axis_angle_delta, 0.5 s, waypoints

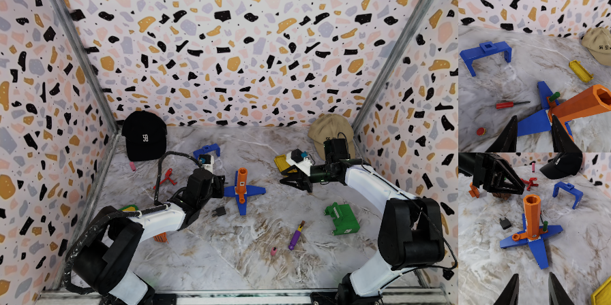R 354 -145 164, 23 84 -49, 97 -25 1, 30. L 375 85 129, 81 -37 -46, -25 -92 30, 35. Camera -139 70 867, 65 -3 -76, -2 -100 3

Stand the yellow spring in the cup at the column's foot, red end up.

right position: 0.0 0.0 0.0; gripper: 3.0
left position: -2.7 5.4 -8.3; rotation: 0.49 0.04 0.87 36.7; gripper: 3.6
